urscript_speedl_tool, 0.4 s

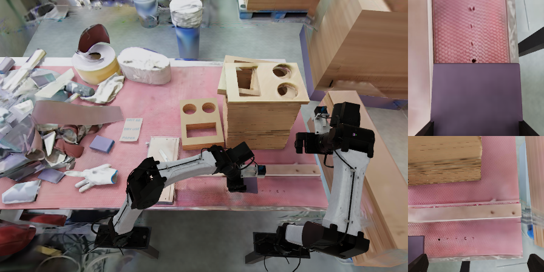R 372 669 396, 4 89 45, 100 -2 -5, 95. L 164 871 340, 47 88 -4, -5 -2 -100, 72. Camera 954, 1 84 54, 100 -1 0

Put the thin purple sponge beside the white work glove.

speedl(in_tool([0.000, 0.000, 0.000, 0.00, 0.00, 0.00]), a=5) # right
rq_move(0) # right
speedl(in_tool([0.002, -0.001, -0.002, -0.01, 0.01, 0.00]), a=5) # left
rq_move(75) # left
